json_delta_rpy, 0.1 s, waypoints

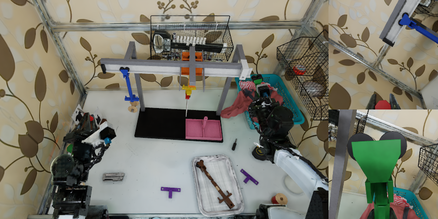R 419 -315 307, 100 -6 3, -6 -95 31, 14. L 258 302 380, 98 -1 21, 18 -49 -85, 14. Camera -115 49 881, 62 2 -78, 0 -100 -2

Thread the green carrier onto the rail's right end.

{"right": {"position": {"x": -6.2, "y": 3.7, "z": 28.7}, "rotation": {"roll": -0.7, "pitch": -6.0, "yaw": 0.9}, "grip": 0.00}, "left": {"position": {"x": -0.5, "y": -0.4, "z": -0.1}, "rotation": {"roll": 0.0, "pitch": 0.1, "yaw": 0.3}, "grip": 0.00}}
